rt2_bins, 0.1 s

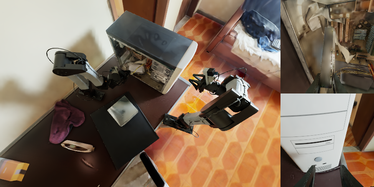R 270 -317 199, 38 88 -28, 92 -40 -2, 45. L 245 121 66, 89 -32 -33, 29 -16 94, 22. Camera -116 -115 767, 30 12 -95, 33 -94 -2

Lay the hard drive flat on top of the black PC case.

0 128 128 128 128 128 128 129 128 128 128 128 128 128 255
